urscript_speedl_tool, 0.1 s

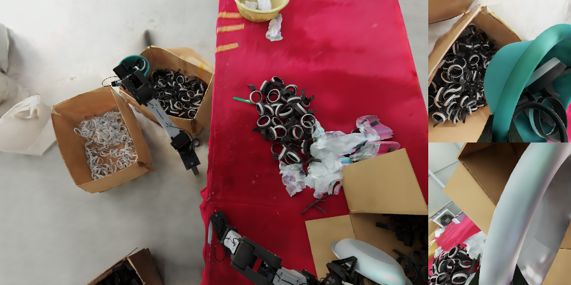R 492 838 -173, 79 4 61, 49 57 -66, 21. L -500 1144 769, -21 77 60, -13 -63 76, 14. Camera 1103, 0 95 30, 100 0 0

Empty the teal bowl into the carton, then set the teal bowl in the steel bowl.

speedl(in_tool([-0.002, -0.021, 0.000, 0.02, -0.01, -0.03]), a=5) # right
rq_move(255) # right
speedl(in_tool([0.000, 0.000, 0.000, 0.00, 0.00, 0.00]), a=5) # left
rq_move(255) # left
